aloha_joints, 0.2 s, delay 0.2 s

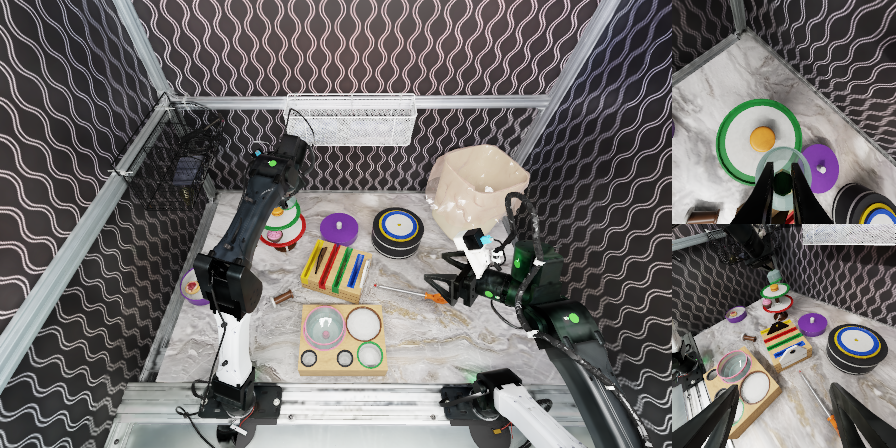R joints 11 43 54 -40 -38 -10, 214 -162 298, 57 73 -37, 74 -66 -16, 80. L joints -17 117 130 -71 -24 -55, 483 223 267, 58 25 -78, 63 -74 23, 16. Camera -130 56 870, 63 1 -77, 1 -100 -1
[-0.294, 2.047, 2.270, -1.235, -0.411, -0.965, 0.17, 0.184, 0.753, 0.945, -0.703, -0.672, -0.171, 0.87]

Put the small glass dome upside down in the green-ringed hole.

[-0.316, 1.833, 2.028, -1.074, -0.038, -1.131, 0.00, 0.257, 0.924, 0.760, 0.051, -0.893, 0.071, 1.00]
